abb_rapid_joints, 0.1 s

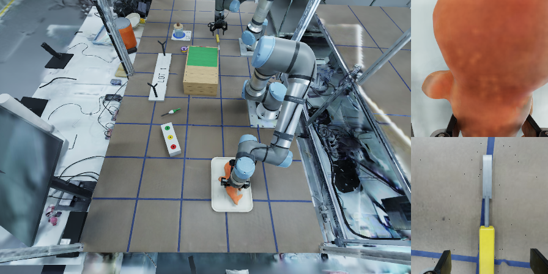R joints 56 -101 143 -132 -92 -131, 324 -443 65, -5 -1 -100, 99 11 -5, 84. L joints -15 -115 -104 -50 90 -188, 283 902 55, 0 1 -100, -99 12 0, 71. Camera 455 1131 1014, -2 -48 -87, -100 -1 3
T_ROB_R: MoveAbsJ [55.7,-100.9,142.8,-131.5,-91.6,-130.6], vmax, fine, tool0;
T_ROB_R: g_MoveTo 84.4;
T_ROB_L: MoveAbsJ [-15.5,-114.7,-104.2,-50.1,90.5,-187.9], vmax, fine, tool0;
T_ROB_L: g_MoveTo 70.6;

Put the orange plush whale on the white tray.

T_ROB_L: MoveAbsJ [-15.5,-115.0,-104.6,-49.3,90.5,-187.8], vmax, fine, tool0;
T_ROB_L: g_MoveTo 32.3;
